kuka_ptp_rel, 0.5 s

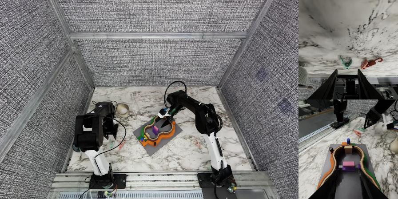R joints 25 138 115 -85 -57 -112, 313 -1 100, -51 69 -51, 81 59 0, 45. L joints 3 106 69 -73 -1 2, 242 319 49, -35 0 -94, 0 -100 0, 45. Camera -127 75 880, 64 -1 -77, -1 -100 0

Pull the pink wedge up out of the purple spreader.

R: PTP_REL {A1 3.31, A2 -1.05, A3 -7.68, A4 11.49, A5 -1.04, A6 5.71}
R: GRIP(46.3)
L: GRIP(46.2)
